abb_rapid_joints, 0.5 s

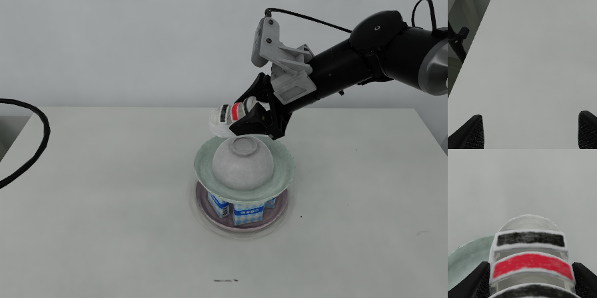R joints 16 113 -95 52 56 -89, 424 -5 199, 19 74 -64, 98 -15 12, 51. L joints 16 53 -36 -5 31 5, 260 365 211, 68 19 -71, 28 -96 1, 60. Camera 15 26 527, 71 0 -70, 0 -100 0
T_ROB_R: MoveAbsJ [16.4,113.4,-95.3,52.0,56.4,-89.4], vmax, fine, tool0;
T_ROB_R: g_MoveTo 50.9;
T_ROB_L: MoveAbsJ [16.0,52.5,-36.4,-5.2,31.4,5.2], vmax, fine, tool0;
T_ROB_L: g_MoveTo 59.7;

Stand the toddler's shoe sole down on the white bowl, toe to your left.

T_ROB_R: MoveAbsJ [13.5,115.0,-92.9,62.8,60.3,-98.4], vmax, fine, tool0;
T_ROB_R: g_MoveTo 28.5;
T_ROB_L: g_MoveTo 60.1;
